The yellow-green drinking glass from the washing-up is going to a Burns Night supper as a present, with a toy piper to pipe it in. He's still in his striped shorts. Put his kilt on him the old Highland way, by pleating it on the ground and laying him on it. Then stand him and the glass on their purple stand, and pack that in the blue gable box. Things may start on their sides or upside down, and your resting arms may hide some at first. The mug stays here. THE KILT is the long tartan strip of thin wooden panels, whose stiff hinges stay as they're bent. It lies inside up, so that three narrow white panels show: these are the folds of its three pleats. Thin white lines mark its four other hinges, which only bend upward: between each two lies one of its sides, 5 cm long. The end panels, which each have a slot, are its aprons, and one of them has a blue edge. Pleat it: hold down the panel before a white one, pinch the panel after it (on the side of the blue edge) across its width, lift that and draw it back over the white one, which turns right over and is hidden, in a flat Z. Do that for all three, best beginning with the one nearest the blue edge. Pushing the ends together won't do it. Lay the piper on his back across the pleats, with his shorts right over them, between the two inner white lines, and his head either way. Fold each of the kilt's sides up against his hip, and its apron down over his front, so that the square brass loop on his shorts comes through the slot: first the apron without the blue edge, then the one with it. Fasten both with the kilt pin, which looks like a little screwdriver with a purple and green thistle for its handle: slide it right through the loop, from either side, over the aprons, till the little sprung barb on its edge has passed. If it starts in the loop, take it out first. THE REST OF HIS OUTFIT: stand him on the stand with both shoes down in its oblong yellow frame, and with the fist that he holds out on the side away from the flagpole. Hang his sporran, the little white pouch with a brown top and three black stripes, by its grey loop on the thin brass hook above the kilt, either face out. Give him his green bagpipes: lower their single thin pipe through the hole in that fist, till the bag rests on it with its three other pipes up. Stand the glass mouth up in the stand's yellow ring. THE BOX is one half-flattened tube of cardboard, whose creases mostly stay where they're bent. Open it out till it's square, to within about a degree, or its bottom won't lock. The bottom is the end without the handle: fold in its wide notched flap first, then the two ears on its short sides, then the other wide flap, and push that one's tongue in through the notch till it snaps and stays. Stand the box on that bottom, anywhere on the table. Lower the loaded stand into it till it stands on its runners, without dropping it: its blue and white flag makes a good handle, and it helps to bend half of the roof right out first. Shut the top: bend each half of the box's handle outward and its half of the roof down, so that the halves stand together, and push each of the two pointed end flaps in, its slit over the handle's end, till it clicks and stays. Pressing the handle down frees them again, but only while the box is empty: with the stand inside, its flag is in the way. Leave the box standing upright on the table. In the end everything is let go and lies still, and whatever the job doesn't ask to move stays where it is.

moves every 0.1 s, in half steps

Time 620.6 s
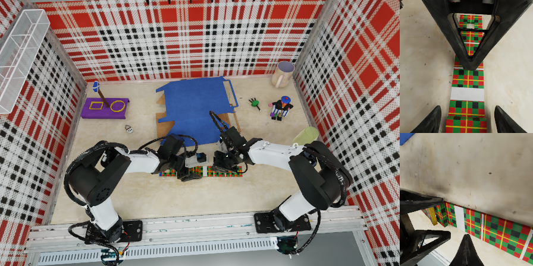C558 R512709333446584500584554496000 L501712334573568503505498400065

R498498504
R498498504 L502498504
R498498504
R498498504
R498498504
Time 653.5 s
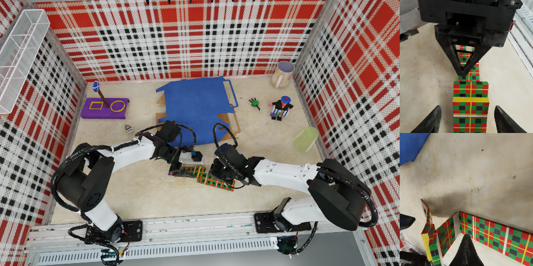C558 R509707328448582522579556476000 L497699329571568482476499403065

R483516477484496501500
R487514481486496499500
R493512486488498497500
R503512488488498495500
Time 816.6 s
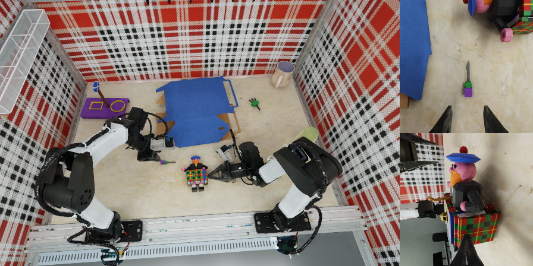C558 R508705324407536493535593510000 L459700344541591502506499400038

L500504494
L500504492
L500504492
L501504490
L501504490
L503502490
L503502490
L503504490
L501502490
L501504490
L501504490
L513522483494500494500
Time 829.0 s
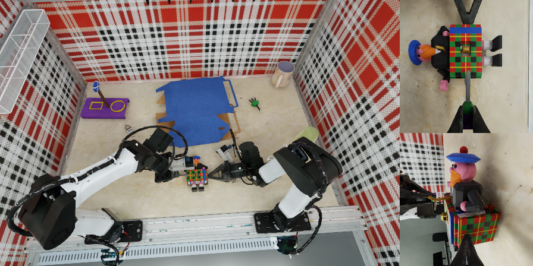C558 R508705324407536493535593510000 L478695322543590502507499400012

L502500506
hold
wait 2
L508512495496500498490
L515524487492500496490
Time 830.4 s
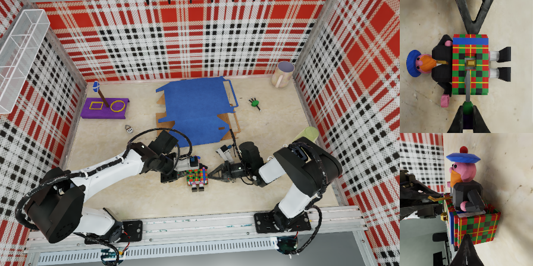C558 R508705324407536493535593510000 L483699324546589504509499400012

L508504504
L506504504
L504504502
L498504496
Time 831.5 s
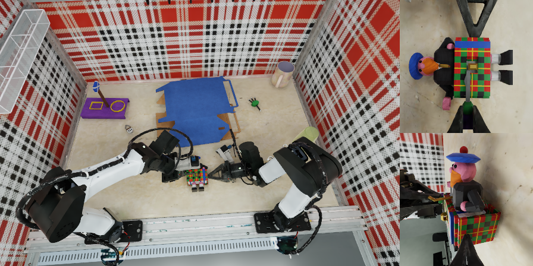C558 R508705324407536493535593510000 L484699324546589505510500400012

L495506490
L495506490
L495506490
L495506490
L495506490
L495506490
L495504490
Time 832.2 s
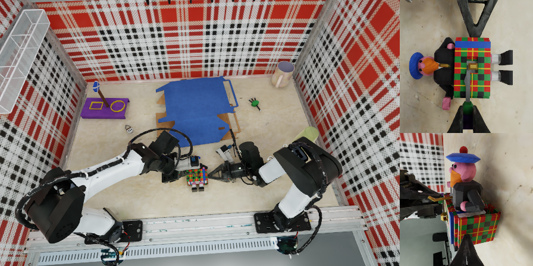C558 R508705324407536493535593510000 L484699324547588505510500401012

L495504490
L495504492
L495504492
L497504492
L497504492
L495504492
L495504492
L495504492
L495504492
L495504492
L497504492
L498502498502512502490
L500500504508522500490
L500498504506520500490
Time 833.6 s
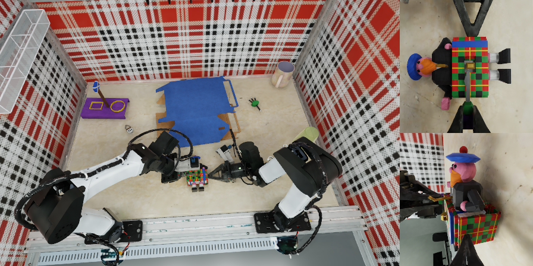C558 R508705324407535492535593510000 L484699324547588505506502400012

L500498504504516500490
L500502500500510500490
L498504500500506502490
hold
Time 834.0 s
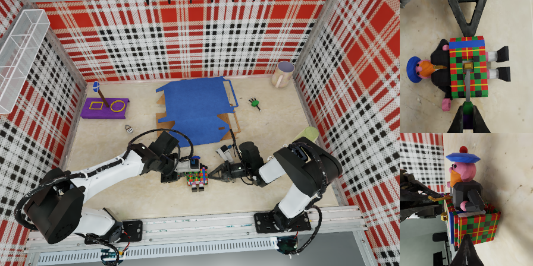C558 R508705324407535492535593510000 L484699324547588505502504400012

hold
L498504502
L498504502
hold
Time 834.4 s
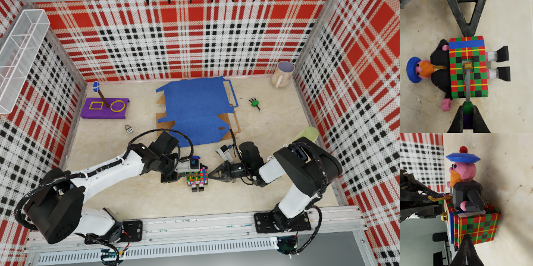C558 R508705324407535492535593510000 L484699324547588505502505400012

hold
hold
hold
hold
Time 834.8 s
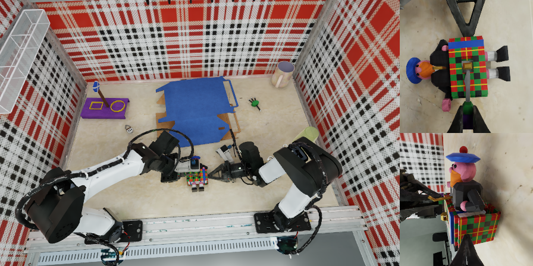C558 R508705324407535492535593510000 L484699324546589504501504400012

hold
hold
hold
hold
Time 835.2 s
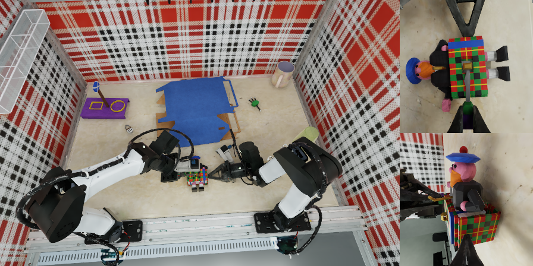C558 R508705324407535492535593510000 L484699324546588504501504400012

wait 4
L498508500498496500490
L496514498496492500490
L496514498496494500490
L496514496496494502490
L496510498
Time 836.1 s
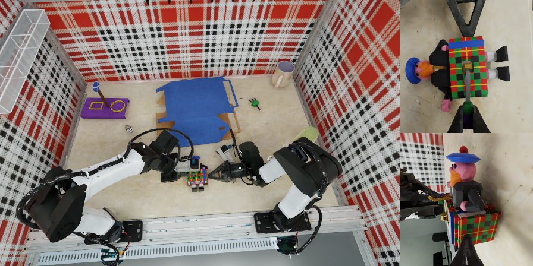C558 R508705324407535492535593510000 L484699324547588503501503400012

L496504498498498504490
L496504498
L496504498
L498504500
L498504500
L498504500
L498504500
L498504500
L498504500
L498504500
L498504502
L498504502
L498504502
L498504500
L498504500
L496504500
L496504502
L496504502
L502502504502496498490
L505502508504494496490
L504510498500496500490
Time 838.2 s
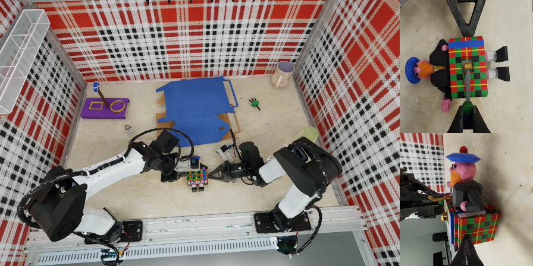C558 R508705324407535492535593510000 L484699324546589503502502400013

L503516490
L504510502504496502490
L507506512508496502490
L509502517510496503490
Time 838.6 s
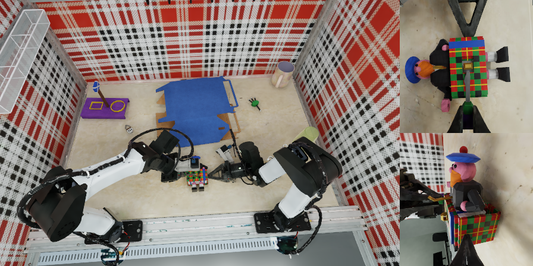C558 R508705324407535493535593510000 L484699324546589503503502400013

L513502517510496503490
L517502517510496503490
L521502517508496502490
L525502518508496500490
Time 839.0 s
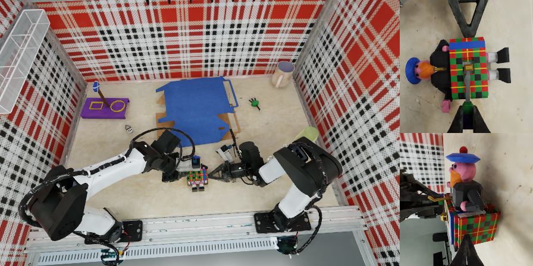C558 R508705324407535493535593509000 L485699324545589503503502400013

L521502515508496499490
L517504515510496499490
L513504509506498498490
L512504505502498498490
L510506499500500498490
L510506501
L510506501
L510506501
L510506501
L510506501
L510506499
L510506499
L510506501
L510506501
L510506501
L510506501
L510506501
L510506501
R502500496500502500500 L510506501
R508500495 L510506499
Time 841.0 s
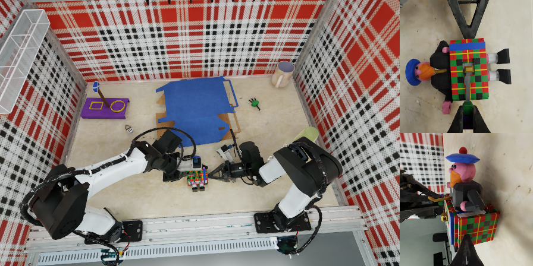C558 R508705324407535493535593509000 L485699324545589503503502400013

R506500494 L517500509506498498490
R506500494 L523496519510496499490
R504498496 L529494520510496499490
R500496496 L535494520510496499490
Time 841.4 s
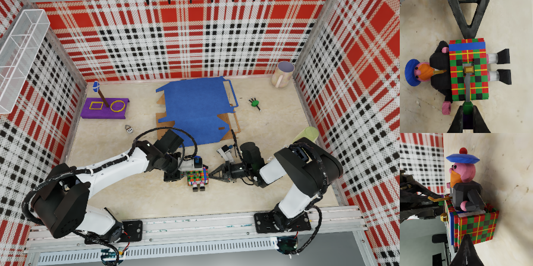C558 R508705324407536494535593510000 L486699324543590503503502400013

R500496496 L541494521510496497490
R500496496 L545492521510496495490
R500496496 L543492523510496495490
R500496496 L541492523510496495490
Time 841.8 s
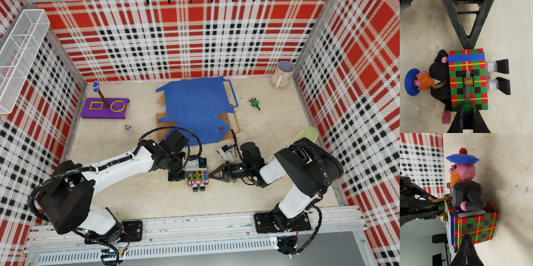C558 R508705324407536494535593510000 L490699324543590502502501400013

R500496496 L535494522510496495490
R500496496 L529494522512496495490
R498496496 L523494521512496495490
R498498496 L521496515508496493490
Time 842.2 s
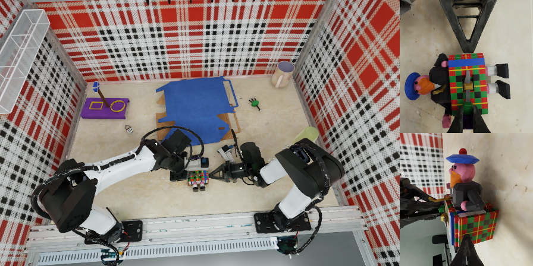C558 R509705324407536495536593509000 L491699324542591502502501400013

R498498496 L521500511506498492490
R498498496 L520502505502498492490
R498498496 L520502503502498492490
R498498496 L520502503502498492490
R498498496 L520502503502498492490
R498498496 L520502503502498492490
L520502503502498492490
L520502503502498492490
L520502503502498492490
L520502503502498492490
L520502503502500492490
L520502503502500492490
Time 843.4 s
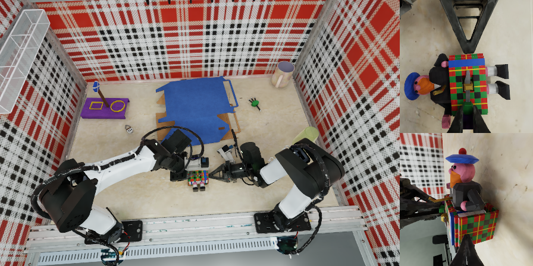C558 R509705324407536495536593509000 L491699324543590502503501400013

L520502505502500492490
L520502503502500492490
L520502503502500492490
L520502505502500492490
L524502503502500492490
L528500504502500492490
L532500504502500492490
L536498504502500492490
L534498504504500492490
L530498504504500492490
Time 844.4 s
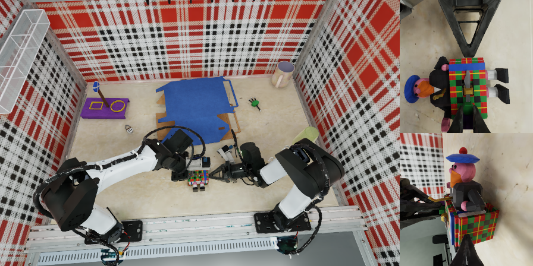C558 R508704324407536494535593509000 L493699324543590501503500400012

L526500504504500492490
L526500504504500494490
L524500503504500494490
L524500505504500494490
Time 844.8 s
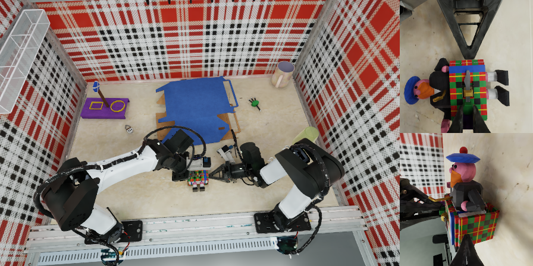C558 R508704324407536494535593509000 L493699324543590502503500400012

L522500505504500494490
L522500505504500494490
L522500505504500494490
L522500505504500494490
L522500505504500494490
L522500505504500494490
L522500505504500494490
L522500505504500494490
L522500505504500494490
L522500505504500494490
L522500505504500494490
R522488497498498500500 L500496500504502494490
R545478493496496502500 L478494495502502496490
R550476505495502488540 L480494495502502496524
R549494523490514469540 L482494493502502498524
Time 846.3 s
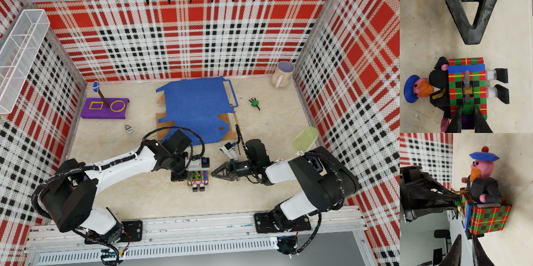C558 R512697324405531492530594514027 L492699324543590501502500400025

R527506522477516452540 L488464501504502496519
R515514517464518440531 L493428514511502491500
R517532509463518444523 L495426516511500491500
R515540509464518438508 L486414527515496487500
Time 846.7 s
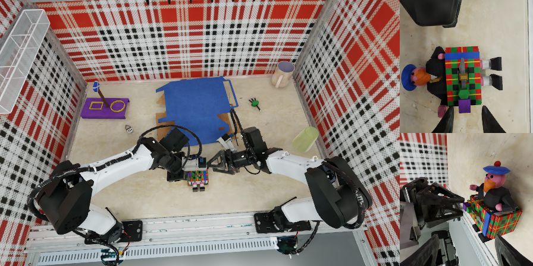C558 R509690328410542490542591508069 L488696323541591499502498400035

R517546515464518432500 L476412535515490485500
R513540521472514430500 L451428545513482487500
R519544521478512431500 L443440553513476487500
R531552510482510433500 L439454552511474489500
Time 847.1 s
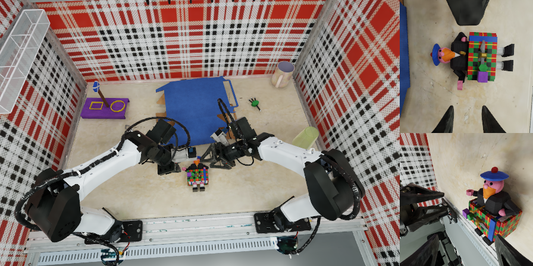C558 R504688331420558485558581502069 L479690329541591506515500401035

R540554502484510443500 L462462536509484489500
R538548506487508445500 L466458538511484487500
R535542512488508443500 L465450546515482485500
R527536520490506441500 L454440563519476483500
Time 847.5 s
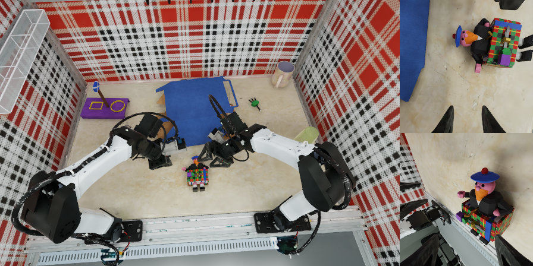C558 R503690332430569482570571499069 L470689335540591510527499404035

R533534516491506447500 L467440554519482485500
R537536512489508445500 L468440558521484485500
R541536511488510441500 L466438564521482485500
R535532514486510439500 L453438575521476485500
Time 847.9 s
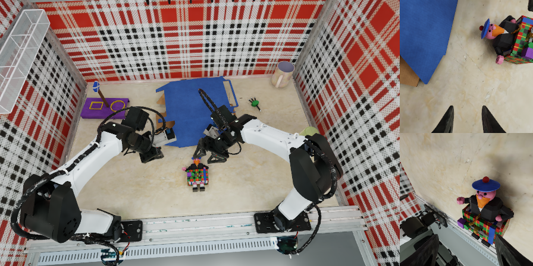C558 R500689335439577480579562499069 L461686343540590518540500408035

R541532511487510445500 L468444562519482487500
R546534509488510443500 L468448560517482489500
R550534507488508439500 L462450562515478489500
R543530511488506437500 L448448571517472489500
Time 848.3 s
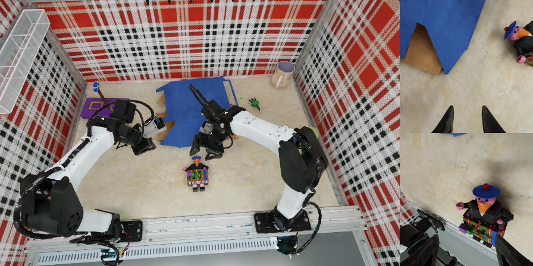C558 R496689339452584477587549498069 L451683351539589526553502415035

R550530505489506445500 L460450560517478489500
R554532505490506443500 L462450560519478489500
R556532505490504439500 L460446566519476489500
R547528513492502437500 L447442577521472489500
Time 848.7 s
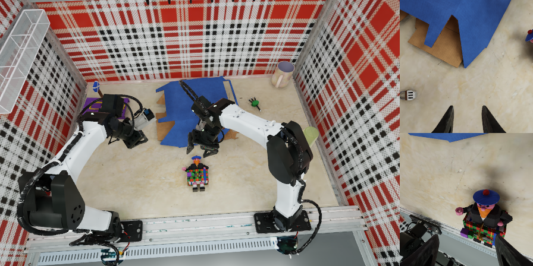C558 R494689341461589475592540499069 L444681357537588531562502421035

R552528507493502443500 L458444570521476489500
R560530504494498441500 L458446568521476489500
R564530504496494440500 L453444571521474491500
R558532510496488438500 L441440580523470491500
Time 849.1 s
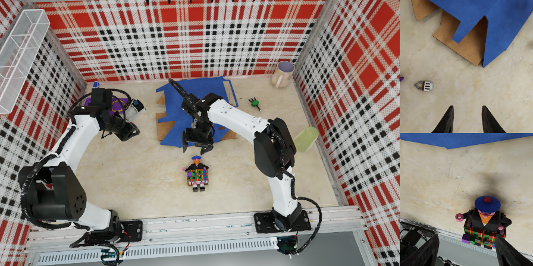C558 R492691344473593474596528502069 L435679364534587536572501430035

R562530504495490444500 L453442571522476493500
R566530502496490442500 L452442569522476493500
R570526502496490440500 L447442573522474495500
R566526506498490438500 L433438582524468496500
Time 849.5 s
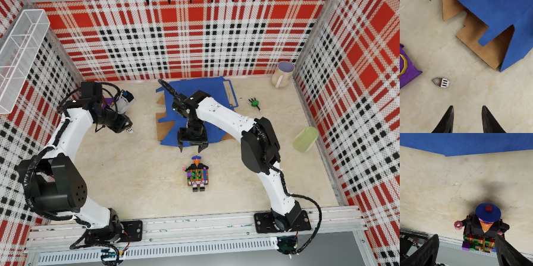C558 R489693346485595474598517507069 L427677372530586542580501440035

R568524502496490442500 L446442569522474495500
R576520495495494448500 L444442569524472497500
R581512493495498456500 L437440572524470499500
R580508495496498460500 L423436581524466501500
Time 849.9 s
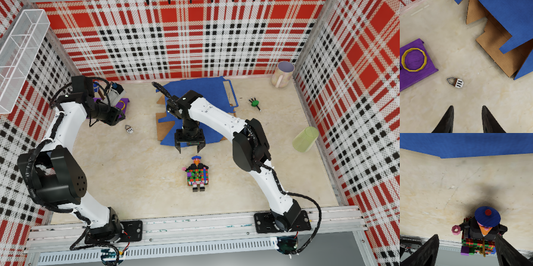C558 R489695346494596473599509510069 L417674380525584547588500453035

R574508497496500464500 L433440572522470501500
R568504500498500468500 L432440570522470503500
R562502504498502472500 L430442568520468503500
R556500505497504476500 L417440573520462503500
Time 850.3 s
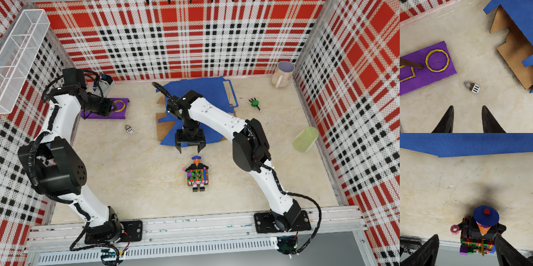C558 R489695346494596473599509510069 L409672387519584551593501463035

R556502505497504476500 L430444558518468503500
R556502503497502476500 L431446554516468503500
R556502503497502476500 L428444558516466503500
R556502505500502474500 L418440567518462503500
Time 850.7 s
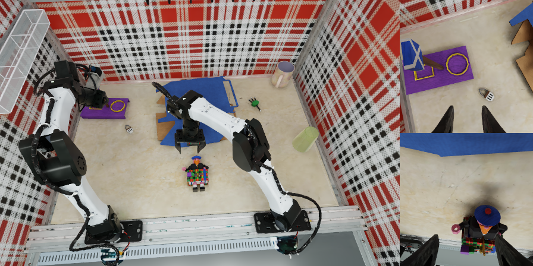C558 R489695346493596472599510510069 L399670395512583555597501477035

R558502506500502474500 L433446552518468503500
R558502506500502474500 L435446546516470503500
R558502506500502474500 L439444544516472503500
R558502506500502474500 L439438552518472503500
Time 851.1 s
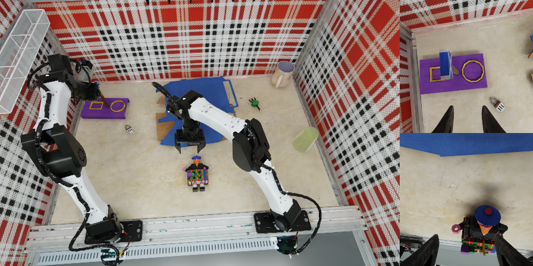C558 R489695346493596472599510510069 L391668402505582556599501490035

R558502506500502474500 L441444544518474503500
R556502503500502474500 L452448535516478503500
R550502501497502476500 L460450528516482503500
R538502496497500482500 L471450522516486503500
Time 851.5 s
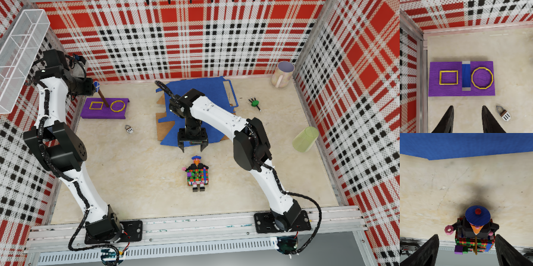C558 R492695347497596472599506508069 L385668405501582557600500498035

R528502494497500484500 L477452517516488505500
R527504492497498484500 L487454519516492503500
R526504494497498486500 L495454522518496503500
R526506494497500486500 L498456526520498503500
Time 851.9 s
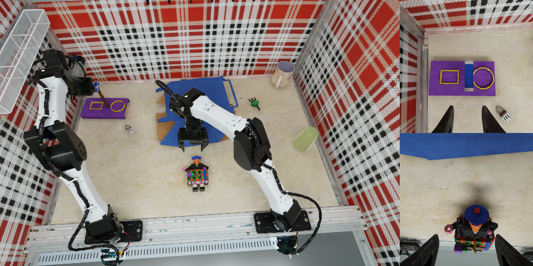C558 R492694347497596473599505508069 L385668405501582557600500499035

R527506492497500486500 L504456528520500501500
R527506492497498486500 L508458531522500501500
R526506494497498486500 L510460533522502499500
R526506494497500486500 L508460533522502501500
R527506492497500486500 L508460531520502501500
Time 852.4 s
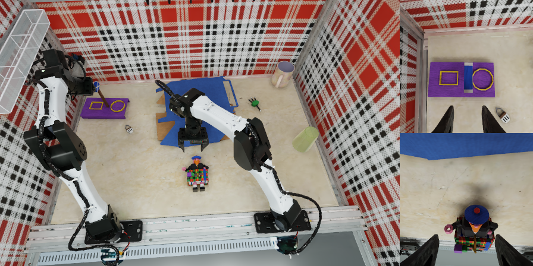C558 R492694347497596473599505508069 L385668406501582557600499499035

R527506492497498486500 L506460528520500501500
R527506492497500486500 L506462526520500501500
R526506494497500486500 L506460526520500501500
R526506494497498486500 L506460526520500501500
R527506492497498486500 L504456526520500503500
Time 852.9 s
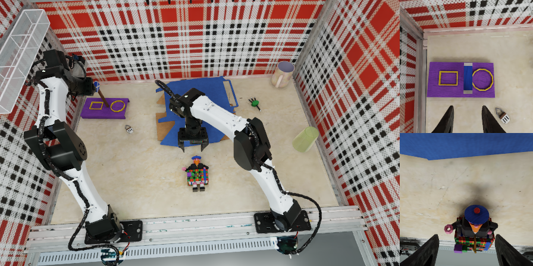C558 R492694347497596473599505508069 L385668406501582557600499500035

R527506492497500486500 L504456526520502503500
R526506494497500486500 L504456526520502503500
R526506494497500486500 L504456526520502503500
R527506492497498486500 L504456526520502503500
R527506492497498486500 L504456526520502503500
R527506492497500486500 L504458524518500503500
R526506494497500486500 L503462518516500503500
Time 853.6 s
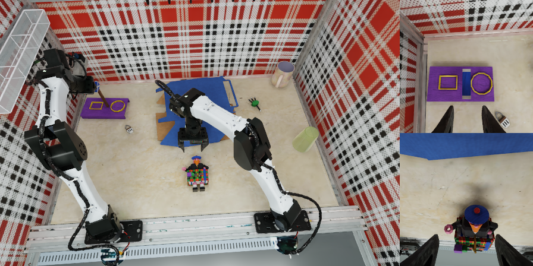C558 R492694347497596473599505508069 L386667408502580560600499499035

R526506494497498486500 L501468512512500501500
R527506492497500486500 L500470508510498501500
R527506492497500486500 L498472504508498500500
R527506492497500486500 L498472504508498502500
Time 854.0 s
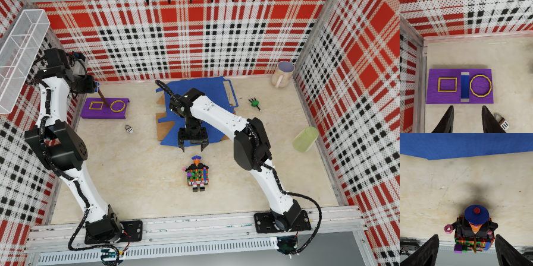C558 R492694347497596473599505508069 L386666409502579561600499498035

R527506492497498486500 L498472504508498502500
R527506492497498486500 L498472504508498502500
R524506494497500486500 L498472504508498502500
R522506493497500488500 L498472504508498502500
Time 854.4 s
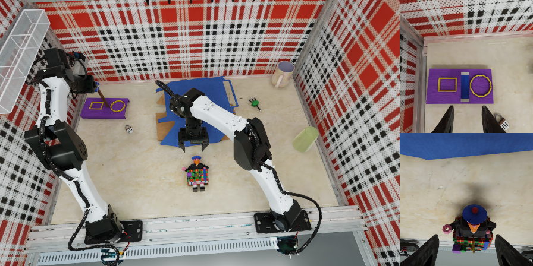C558 R493694347498596473600504509069 L386666409502579561600499499035

R520506493497500488500 L498472504508498502500
R518506493497500490500 L498474504508498502500
R518506493497500490500 L498476502506500502500
R518506493497500490500 L498476500506500502500
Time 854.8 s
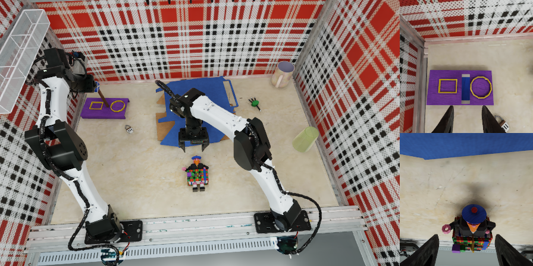C558 R493694347499596473600504509069 L386666410502578562600499499035

R518506493497500490500 L500478500
R518506493497500490500 L500478500
R516506495497500490500 L500478498
R514506495499500492500 L500478498
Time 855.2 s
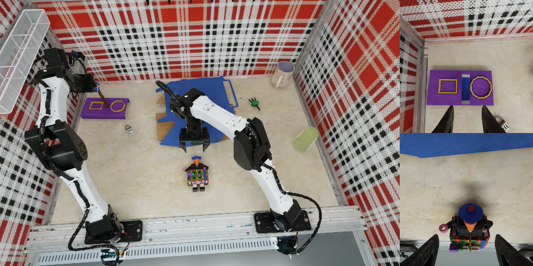C558 R495694346501596472600501509069 L386666410501578562600499499035

R510506497 L500478498
R506506498 L500478498
R504506498 L500478498
R504504498 L500478498
R502504498 L500478498
R502504498 L500478498
R502504498 L500480498
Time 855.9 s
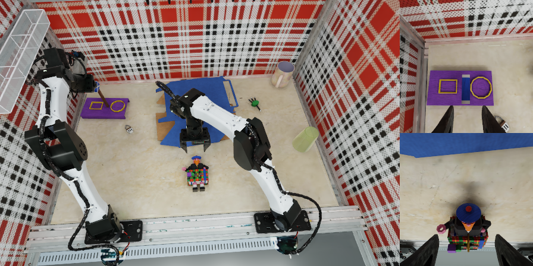C558 R495694346502596472600500509069 L386665410501578563600499499035

R502504498 L500482498
R502504498 L498488500
R502504498 L498496500
R502504498
